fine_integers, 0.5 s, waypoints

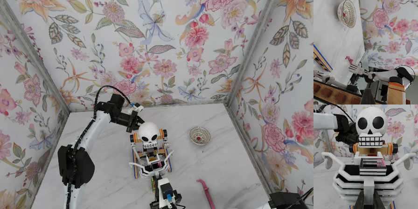R 154 -31 269, 97 24 0, 24 -97 -5, 12. L 412 6 232, -19 -93 -32, -8 -31 95, 0. Camera -60 -28 866, 70 -3 -72, -6 -100 -2
15427,-3076,26906,-20759,-2042,-20644,1180,41178,556,23226,18845,-2101,-1271,0

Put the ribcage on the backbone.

15680,-2193,26092,-21026,-2617,-20821,0,40666,163,23834,18461,-2149,-1592,0
